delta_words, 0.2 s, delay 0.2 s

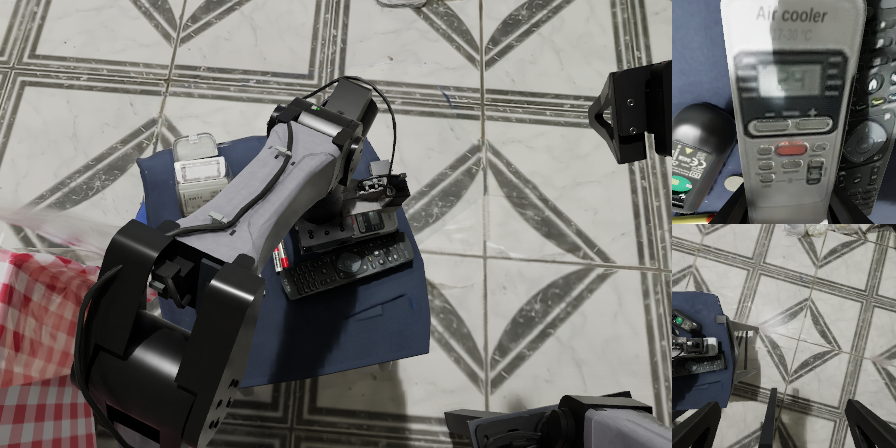R 269 395 237, -7 87 48, 98 -3 19, 92. L -23 692 220, -2 100 -5, 26 -4 -97, 52. Camera 716, 0 95 31, 100 0 0

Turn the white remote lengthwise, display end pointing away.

R right 0 L right 2 up 26 away 2 tipaway 2 tipright 1 close 10
